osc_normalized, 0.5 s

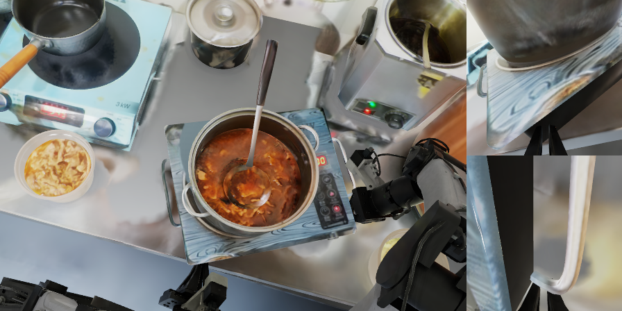R 321 -298 35, -9 31 -95, 39 -86 -32, 9. L 141 -16 32, 98 -4 -20, -10 -94 -33, 8. Camera 11 6 872, 41 -4 -91, 21 -97 13

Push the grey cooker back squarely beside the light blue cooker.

[-0.009, 0.022, 0.007, 0.024, 0.001, -0.001, 0.78, 0.030, 0.032, 0.024, -0.023, 0.002, 0.034, 0.80]
